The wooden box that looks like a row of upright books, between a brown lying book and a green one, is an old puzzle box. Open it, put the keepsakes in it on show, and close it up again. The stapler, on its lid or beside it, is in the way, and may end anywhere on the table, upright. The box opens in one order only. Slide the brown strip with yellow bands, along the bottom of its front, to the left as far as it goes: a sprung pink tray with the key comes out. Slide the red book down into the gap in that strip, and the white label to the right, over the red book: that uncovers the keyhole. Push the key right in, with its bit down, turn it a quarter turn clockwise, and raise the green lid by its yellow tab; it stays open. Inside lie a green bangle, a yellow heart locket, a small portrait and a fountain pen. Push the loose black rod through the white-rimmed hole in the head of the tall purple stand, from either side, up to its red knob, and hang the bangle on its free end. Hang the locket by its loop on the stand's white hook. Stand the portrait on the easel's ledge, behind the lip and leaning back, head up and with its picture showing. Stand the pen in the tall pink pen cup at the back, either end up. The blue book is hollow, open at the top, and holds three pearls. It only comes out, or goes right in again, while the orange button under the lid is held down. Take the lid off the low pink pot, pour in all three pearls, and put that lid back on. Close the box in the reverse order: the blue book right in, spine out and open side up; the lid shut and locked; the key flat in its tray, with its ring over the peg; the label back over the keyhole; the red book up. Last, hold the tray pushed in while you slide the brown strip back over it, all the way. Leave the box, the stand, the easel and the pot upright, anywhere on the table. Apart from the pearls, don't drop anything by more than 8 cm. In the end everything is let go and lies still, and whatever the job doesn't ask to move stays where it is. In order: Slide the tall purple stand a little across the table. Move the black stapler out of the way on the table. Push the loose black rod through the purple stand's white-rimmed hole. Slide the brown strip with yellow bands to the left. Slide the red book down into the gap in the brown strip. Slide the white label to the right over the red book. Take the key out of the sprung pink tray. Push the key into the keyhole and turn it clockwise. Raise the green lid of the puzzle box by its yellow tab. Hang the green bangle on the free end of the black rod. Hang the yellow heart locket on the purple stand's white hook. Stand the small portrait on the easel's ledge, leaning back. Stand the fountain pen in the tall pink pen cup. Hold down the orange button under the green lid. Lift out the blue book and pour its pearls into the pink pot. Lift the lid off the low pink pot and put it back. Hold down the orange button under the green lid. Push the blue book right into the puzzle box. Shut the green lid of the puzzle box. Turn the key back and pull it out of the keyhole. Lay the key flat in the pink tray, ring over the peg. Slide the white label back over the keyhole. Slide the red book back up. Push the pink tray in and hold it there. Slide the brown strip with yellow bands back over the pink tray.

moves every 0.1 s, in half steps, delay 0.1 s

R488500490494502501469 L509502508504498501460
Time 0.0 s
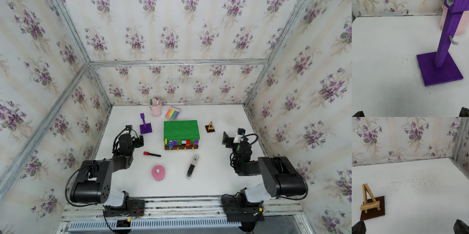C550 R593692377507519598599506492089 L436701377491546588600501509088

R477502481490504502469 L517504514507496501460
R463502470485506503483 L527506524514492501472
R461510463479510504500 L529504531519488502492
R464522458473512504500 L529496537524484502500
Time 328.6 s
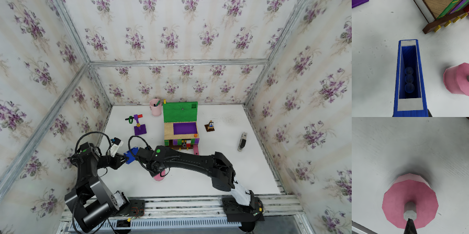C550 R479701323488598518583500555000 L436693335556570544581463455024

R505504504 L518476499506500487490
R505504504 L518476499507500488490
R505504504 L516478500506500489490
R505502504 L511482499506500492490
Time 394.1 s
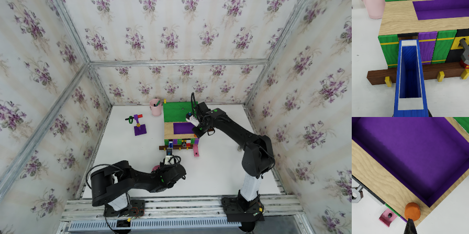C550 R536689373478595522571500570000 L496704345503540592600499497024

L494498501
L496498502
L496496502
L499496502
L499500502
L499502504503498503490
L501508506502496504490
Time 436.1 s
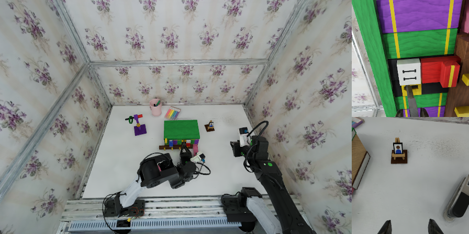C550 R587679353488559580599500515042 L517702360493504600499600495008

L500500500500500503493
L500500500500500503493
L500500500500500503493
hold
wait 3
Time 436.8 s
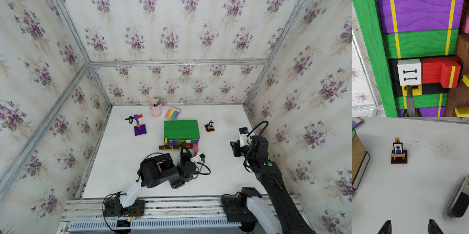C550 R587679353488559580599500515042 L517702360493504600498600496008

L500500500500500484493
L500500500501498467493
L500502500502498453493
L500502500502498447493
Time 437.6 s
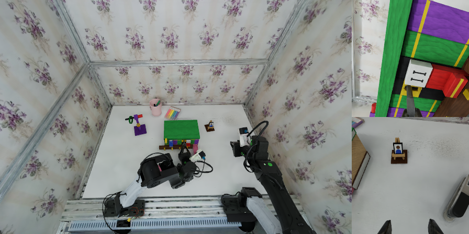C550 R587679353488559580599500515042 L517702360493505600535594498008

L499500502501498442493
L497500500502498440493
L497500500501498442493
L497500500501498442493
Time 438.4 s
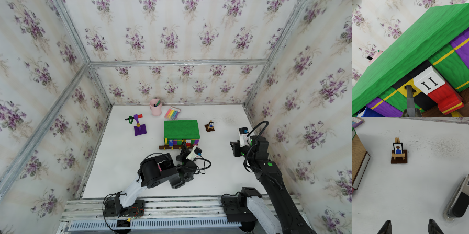C550 R587679353488559580599500515042 L518702360494505600583556502008

L494500501500498443493
L494500501500498443493
L494500501498498445493
L494500501500498446493
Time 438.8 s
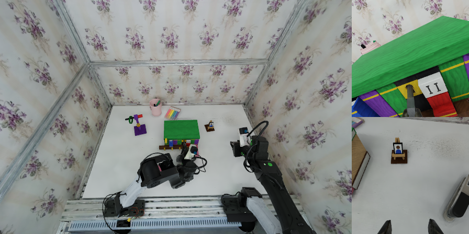C550 R587679353488559580599500515042 L518702360494505600594533504007

L494500501500498446493
L494502501500498446493
L494500501500498446493
L493502499500498446493
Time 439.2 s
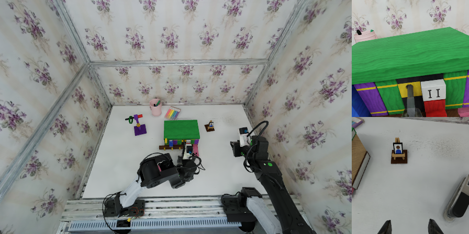C550 R587679353488559580599500515042 L518702360495505600600505505007

L493502499499500463493
L493502499498500477494
L493502499498500490494
L493502499
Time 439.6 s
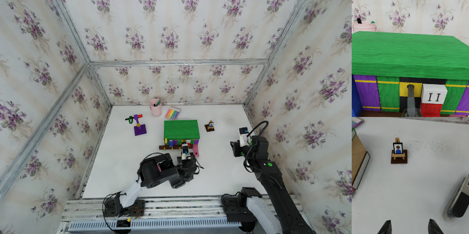C550 R587679353488559580599500515042 L518702360495505600599490506007

L493502499
L494502501
L494502501
L494502501
L494502501
L494502501
L494502501
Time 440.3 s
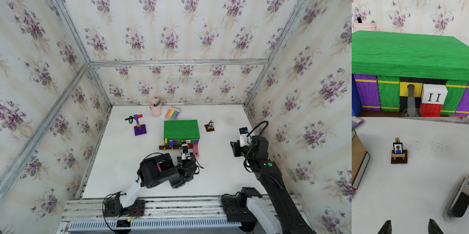C550 R587679353488559580599500515042 L518702360495505600599489506007

L494502501
L496502499
L496502499
L496502499
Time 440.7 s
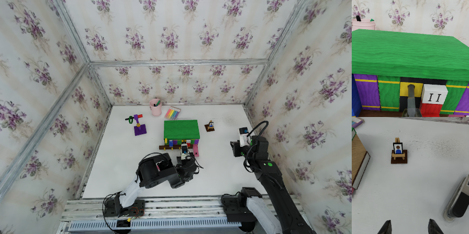C550 R587679353488559580599500515042 L518702360496506600599488505007

L496502499
L497502500
L497502500
L497502500
L497502500
L497502500
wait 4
L497502500498500509494
L497502500499500514494
L497502497498500524494
L498500493498500532494
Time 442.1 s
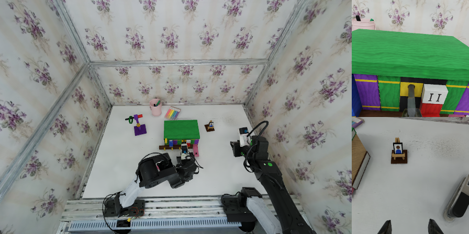C550 R587679353488559580599500515043 L517702360496506600599490505007

L498500483499500527494
L499500473499500520494
L498498465500498516494
L497498459501498511494
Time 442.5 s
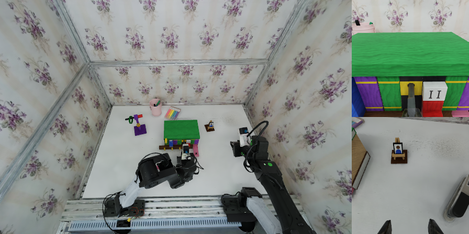C550 R587679353488559580599500515043 L517702358497507600600498504007

L496496453500498516494
L497492446501500518494
L498484442501506534494
L502474440500510544494
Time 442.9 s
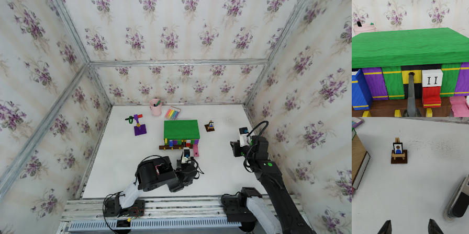C550 R587679353488559580599500515043 L516704352496508600600508503007

L519452454502512545494
L534438468506512543494
L538442482506512546494
L540448489507510552494
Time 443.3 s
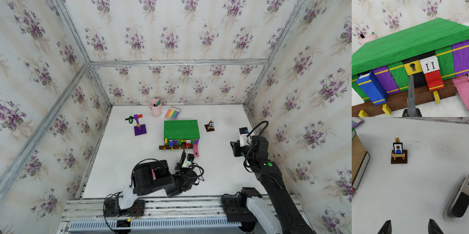C550 R587679353488559580599500515043 L516701348499508600594534498007

L546442491507510552494
L552434490507512549494
L550432489508512548494
L550434489508512548494
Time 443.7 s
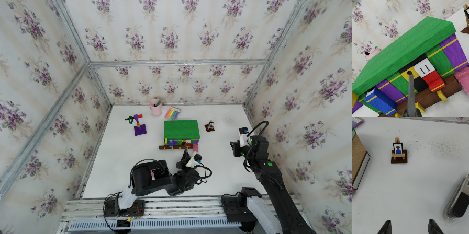C550 R587679353488559580599500515043 L520697348500508600580560496007

L550436489508512550494
L551436487508512550494
L552432490507512549494
L552430490508512548494
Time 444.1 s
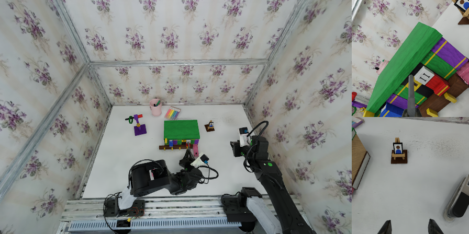C550 R587679353488559580599500515043 L524694348501507600558581494007

L552434503506510546494
L551440513506508546494
L550446527505504548494
L548454539507502549494
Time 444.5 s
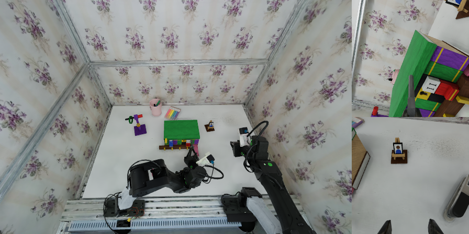C550 R587679353488559580599500515043 L529688350500506600535594494007

L542472550504498547494
L539492547503498544494
L534498528502502530494
L533498519502504523494
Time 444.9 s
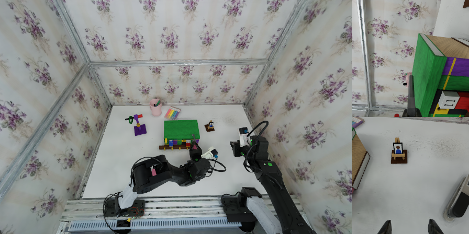C550 R587679353488559580599500515043 L531688359494506600512599495007

L532494518501504514494
L533490519504504508494
L530492517503504505494
L530492514505504504494
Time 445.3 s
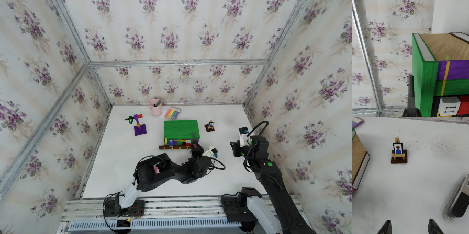C550 R587679353488559580599500515043 L532689362492506599502600494007

L531490512503504503494
L530490514504504501494
L528484510505506497494
L527488509504506498494
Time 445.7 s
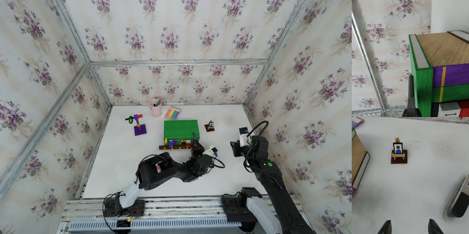C550 R587679353488559580599500515043 L532690364490506599496600493007

L529490508504506498494
L528490507504506495494
L527490504505506494494
L526490500505506494494
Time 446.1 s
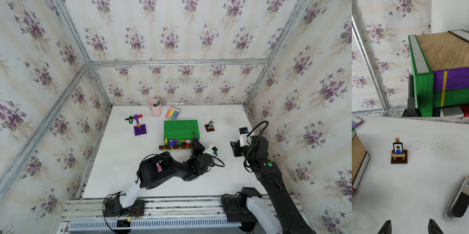C550 R587679353488559580599500515043 L533690365489506599495600493007

L526490500505506494494
L526490500503506493494
L524490499503506493494
L524490499503506493494
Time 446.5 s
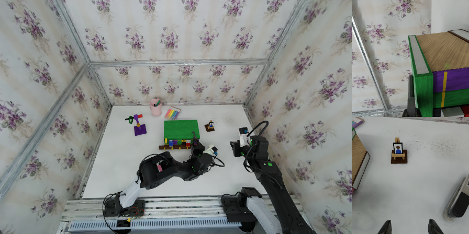C550 R587679353488559580599500515043 L533691365489506599494600493007

L525490497505506491494
L525490497505506491494
L524490499505506491494
L524490499503506493494
L524490499503506493494
L525490497505508491494
L524490499505506491494
L524490499503506493494
L525490497505506491494
L525490497505506491494
L525490497505506491494
L524490499505506491494
L524490499505506491494
L523490498503506493494
L521490496503506493494
L521490496503506493494
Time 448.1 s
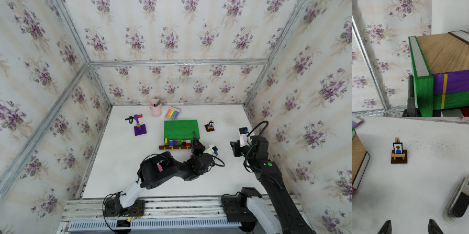C550 R587679353488559580599500515043 L533691366489506599495600494007

L521490496503506493494
L521490496503506493494
L521490496503506493494
L518490497502506494494
L513490497504504495494
L507490498
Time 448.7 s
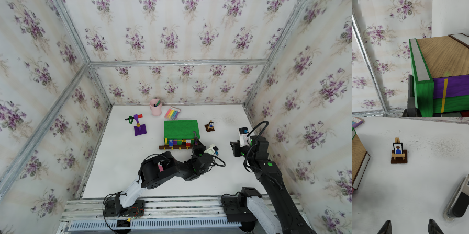C550 R587679353488559580599500515043 L534690366490505599496600494007

L507490498
L504490498
L504490498
L504492498
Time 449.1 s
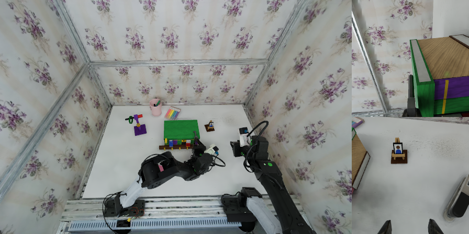C550 R587679353488559580599500515043 L535690366491505599496600495007

L505492497
L504494498
L506496499
L504498501
L506502502500502497494
L505502504
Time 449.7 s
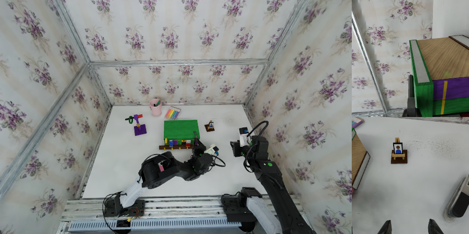C550 R587679353488559580599500515043 L535691366491505599496600495007

L505506504500500500494
L506506502
L503508503
L502508501
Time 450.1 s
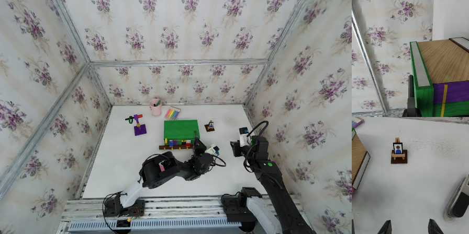C550 R587679353488559580599500515043 L536691366491504599497600495007

L500508500
L500508500
L500508500
L500508500
L500508500
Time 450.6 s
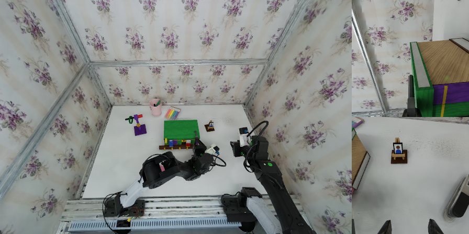C550 R587679353488559580599500515043 L536691366491504599497600496007

L500506500
L500506500
L500506500
L500506500
L500506500
L500506500
L500506500
L500506500
L500506500
L500506500
L498506499
L498506499
L500506500
L500506500
L498506499
L498506499
L500506500
L500506500
L498506499
L498506499497502503540
L498506499497502503540
L498502499499500502536
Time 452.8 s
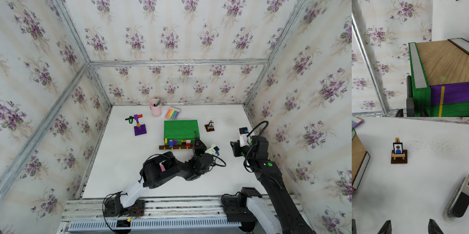C550 R587679353488559580599500515043 L536693366492506599493600494047

L497490500502498494511
L496484499503498493506
L497480500503498490500
L497478500503498490500
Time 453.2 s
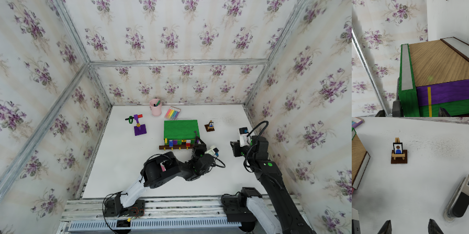C550 R587679353488559580599500515043 L536695366492506599491599493055

L497478500504498488500
L497474500506498487500
L497474500506498487500
L497474500506498487500
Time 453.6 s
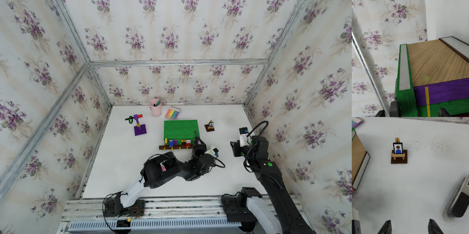C550 R587679353488559580599500515043 L536695366491507599490599492055

L497474500506498487500
L497474500506498487500
L497474500506498487500
L497476500506498487500
L497478500504500488500
L497482500503500493500
L497484500502500494500
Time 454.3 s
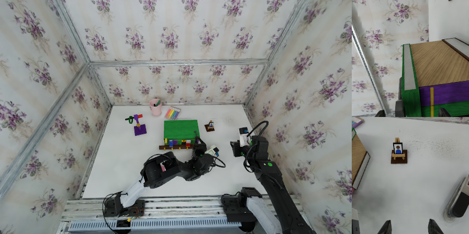C550 R587679353488559580599500515043 L536694366492506599494600494055

L496486499
L496486499
L496486499
L496486499
L496486499
L496486499
L497486500
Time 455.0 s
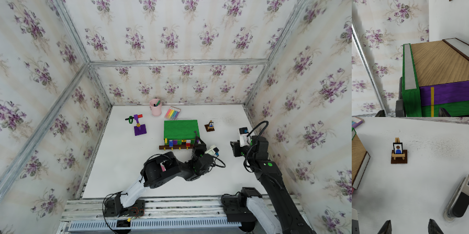C550 R587679353488559580599500515043 L536694366492506599494600494055

L500484500
L500484500
L500484500
L500484500
L500484500
L500484500
L500488500
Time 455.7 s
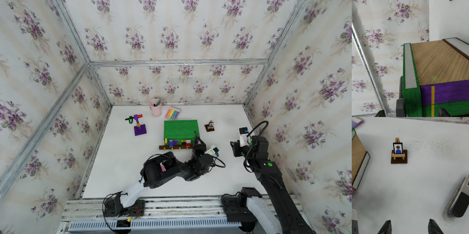C550 R587679353488559580599500515043 L536693366492505600495600494055

L500494500
hold
hold
hold
